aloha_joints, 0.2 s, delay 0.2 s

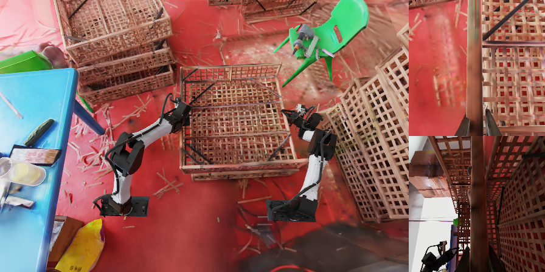R joints -20 170 105 50 -69 75, 587 -447 207, 65 76 -8, -4 -8 -100, 17. L joints -33 125 91 -27 -16 -34, 467 158 315, 56 -1 -83, 7 -100 6, 14. Camera -48 19 1314, 38 1 -92, 3 -100 0
[-0.574, 2.181, 1.589, -0.470, -0.284, -0.586, 0.16, -0.351, 2.966, 1.825, 0.866, -1.205, 1.301, 0.19]

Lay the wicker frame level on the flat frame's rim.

[-0.574, 2.172, 1.588, -0.475, -0.384, -0.541, 0.00, -0.344, 2.968, 1.823, 0.871, -1.220, 1.284, 0.00]
